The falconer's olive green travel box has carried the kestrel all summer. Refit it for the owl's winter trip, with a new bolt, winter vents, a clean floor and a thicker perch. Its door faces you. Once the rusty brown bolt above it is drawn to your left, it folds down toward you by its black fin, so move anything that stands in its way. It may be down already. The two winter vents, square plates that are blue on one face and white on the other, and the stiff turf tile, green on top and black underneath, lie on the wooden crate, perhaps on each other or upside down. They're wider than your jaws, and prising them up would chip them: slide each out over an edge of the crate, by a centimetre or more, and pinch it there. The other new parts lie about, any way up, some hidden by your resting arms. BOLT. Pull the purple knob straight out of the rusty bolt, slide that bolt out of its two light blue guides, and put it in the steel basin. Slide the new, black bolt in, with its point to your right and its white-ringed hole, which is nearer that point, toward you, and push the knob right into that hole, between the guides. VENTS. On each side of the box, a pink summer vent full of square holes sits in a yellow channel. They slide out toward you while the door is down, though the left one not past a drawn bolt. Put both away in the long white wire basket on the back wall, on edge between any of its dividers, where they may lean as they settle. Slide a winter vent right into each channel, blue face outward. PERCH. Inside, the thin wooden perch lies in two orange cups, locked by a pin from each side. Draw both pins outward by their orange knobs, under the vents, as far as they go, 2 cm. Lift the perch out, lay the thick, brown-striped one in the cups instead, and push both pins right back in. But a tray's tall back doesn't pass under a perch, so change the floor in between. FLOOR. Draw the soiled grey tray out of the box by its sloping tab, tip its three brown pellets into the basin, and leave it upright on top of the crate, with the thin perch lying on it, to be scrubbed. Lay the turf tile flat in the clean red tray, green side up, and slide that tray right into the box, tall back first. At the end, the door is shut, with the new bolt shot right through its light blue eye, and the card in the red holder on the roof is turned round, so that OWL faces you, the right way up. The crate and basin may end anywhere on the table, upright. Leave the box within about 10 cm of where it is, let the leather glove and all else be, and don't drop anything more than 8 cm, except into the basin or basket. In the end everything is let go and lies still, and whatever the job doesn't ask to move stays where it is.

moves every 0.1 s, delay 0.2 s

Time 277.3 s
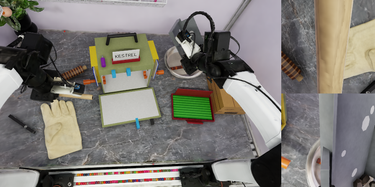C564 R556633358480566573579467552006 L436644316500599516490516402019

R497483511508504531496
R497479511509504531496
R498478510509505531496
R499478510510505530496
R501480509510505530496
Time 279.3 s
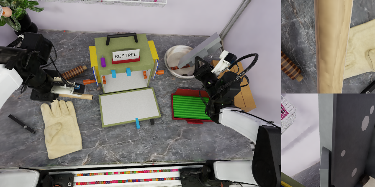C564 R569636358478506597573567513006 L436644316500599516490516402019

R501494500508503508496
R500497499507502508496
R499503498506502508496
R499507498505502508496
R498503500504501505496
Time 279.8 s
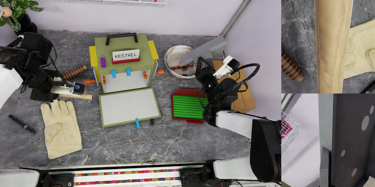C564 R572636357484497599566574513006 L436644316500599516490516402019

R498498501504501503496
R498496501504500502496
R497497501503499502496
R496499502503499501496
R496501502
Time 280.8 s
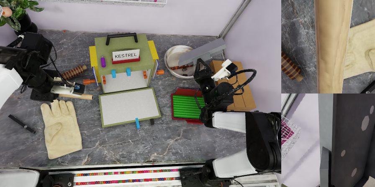C564 R571637357486492599563577515006 L436644316500599516490516402019

hold
R500502500
R502504499500501503496
R504505497501503506496
R506507495503505509496
R505504495503504507496
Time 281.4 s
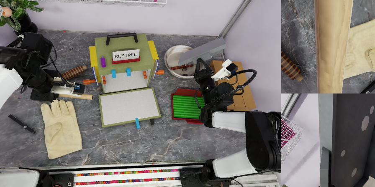C564 R571637357487491599562577515006 L436644316500599516490516402019

R504498497503503505496
R503493498503502502496
R502492499503501501496
R501495499
R501496499
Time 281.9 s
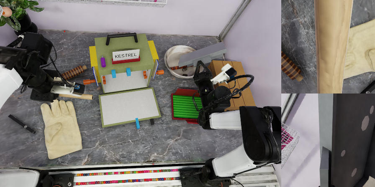C564 R572639356491490599557581513006 L436644316500599516490516402019

R500497499
R500498499
hold
hold
hold
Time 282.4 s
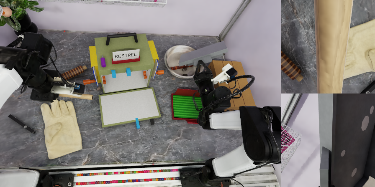C564 R573638356492488599557581514006 L436644316500599516490516402019

R494493492498498492496
R488486485496497485496
R482481480494496478496
R479483480492495474496
R479497482487495471496
R480510483483495470496
R479516483481495469496
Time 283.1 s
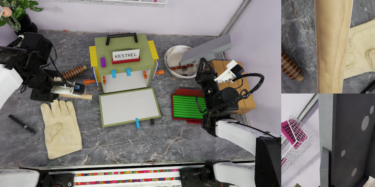C564 R569627350488485598567572519006 L436644316500599516490516402019

R479515482483495469496
R480514481485495469496
R483514479486495469496
R486517478487496469496
R487517477488496469496
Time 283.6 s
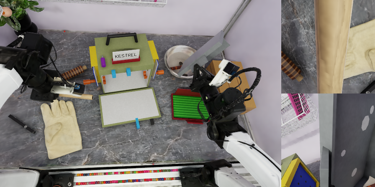C564 R561625340479501598586547518006 L436644316500599516490516402019

R487519476489496469496
R488519475490497469496
R490520473491497469496
R491519473491497469496
R493519473492498469496
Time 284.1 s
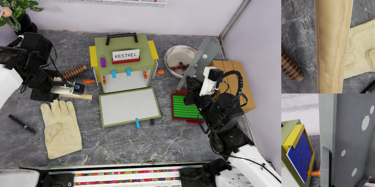C564 R554630330474518595596518523006 L436644316500599516490516402019

R494520473492498469496
R495519473493498469496
R497518473493499468496
R498516473494499469496
R499515474494500469496
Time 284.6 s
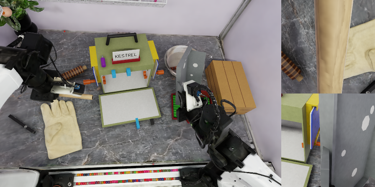C564 R547638316474535590593484533006 L436644316500599516490516402019

R504517475494502468496
R508518477494504467496
R507519480494503467496
R505520482494502468496
R501518485495500469496
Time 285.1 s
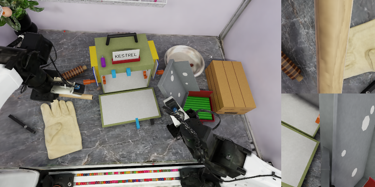C564 R541643305480547586579456543006 L436644316500599516490516402019

R498516487495499470496
R496515491494498471496
R495514495494497472496
R497514499494498475496 L515500501501501500490
R498513502495497476496 L530500502502503499490
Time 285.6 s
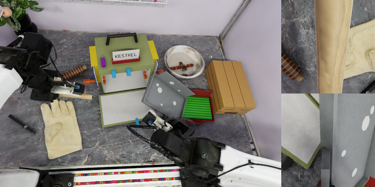C564 R535652299492559580555436553006 L436644316500599516490516402019

R498512503495497477496 L542500503502504499490
R495512503494495478496 L546501504502504499490
R492513503492494478496 L544500506503503499490
R492514502491493478496 L542497507504503499490
R491516502491493478496 L543495507505503499490
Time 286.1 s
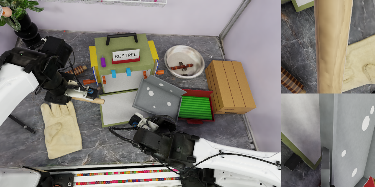C564 R531657300502564577539429559006 L447646315502599514484514402019

R492517502490493478496 L545495507505503499490
R493517501490493478496 L544496507504503499490
R500511500493495483496 L544496506503504499490
R506506498495497487496 L544497505503504500490
R512503498496499489496 L541497503502504500490
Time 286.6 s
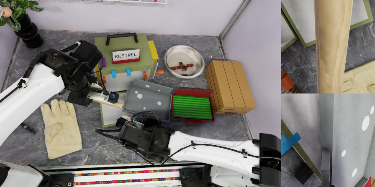C564 R522663301507570571519429568006 L466647315503599514474515405019

R512502498497500490496 L542498502502505500490
R512502498497501491496 L542498502502505500490
R512502499497501491496 L541498503503505500490
R511502499498501492496 L542501504502505500490
R510502498498501493496 L543503506502505500490
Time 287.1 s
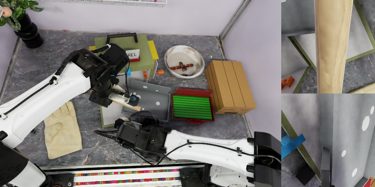C564 R521664301508571570514430570006 L483647315505599515464516408019

R509501499499500495496 L537503506502504500490
R506500500500500497496 L537505508503504499490
R503499500 L537506510504504498490
L533505511504503498490
L531508511503503498490
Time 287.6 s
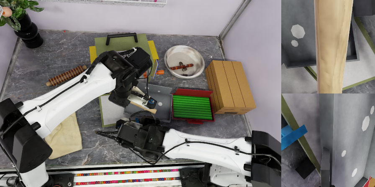C564 R524664301513572568510430571006 L498650317506599515456516411019

L528509511503503498490
L527508510503503498490
L521505508503502499490
L519503507503502499490
L518502507503502498490
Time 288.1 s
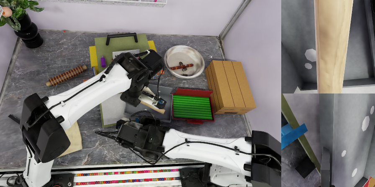C564 R524664301513572568510430571006 L508655320506599515453516413019

L516503506503502499490
L515504505
L516504505
L515503506
L514503506
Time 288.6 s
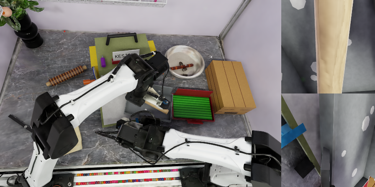C564 R524664301513571569510430571006 L512657321507599516451517414019

L512502505
L510501504
L509500503
L507499502
L507499502
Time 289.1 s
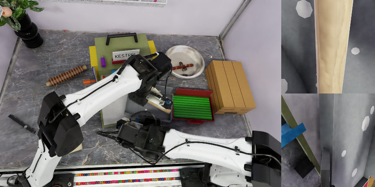C564 R524664301513571569510430571006 L514658322507598516451517415019

L506499502
L506500502
L505500501
L503500502
L502500502
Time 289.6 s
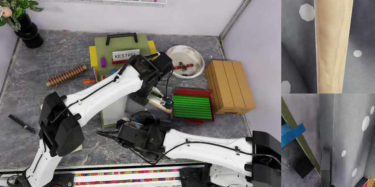C564 R524664301513571569510430570006 L515658322507598517450518415019

L502499502
hold
hold
hold
hold
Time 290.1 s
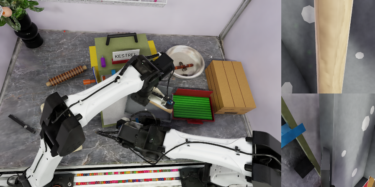C564 R524664301513571569510430570006 L516658323507598518451519415019

hold
L502505502498507499490
L505510504497512499490
L505510504497512499490
L504511503497511499490
L501510503497509499490
L500506503498507499490
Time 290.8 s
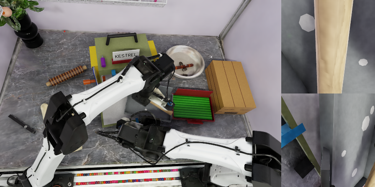C564 R524664301513571569510430570006 L518660323508598516445518419019

L498508502498505500490
L497510501498503500490
L496509501498502500490
L495512499497501501490
L493513499497501502490
